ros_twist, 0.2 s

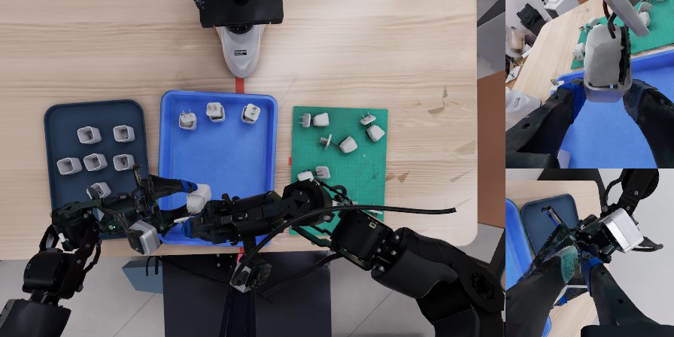R 191 84 224, -23 88 -41, 17 45 88, 5. L 239 81 155, 18 -96 -23, -87 -4 -49, 31. Camera 298 -14 724, -3 -2 -100, -4 -100 2

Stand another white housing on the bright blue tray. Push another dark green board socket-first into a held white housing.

right_twist: {linear: {x: -0.005, y: 0.012, z: -0.020}, angular: {x: -0.16, y: -0.15, z: -0.04}}
right_gripper: {position: 0.000}
left_twist: {linear: {x: -0.002, y: -0.005, z: -0.001}, angular: {x: 0.00, y: 0.02, z: -0.01}}
left_gripper: {position: 0.000}
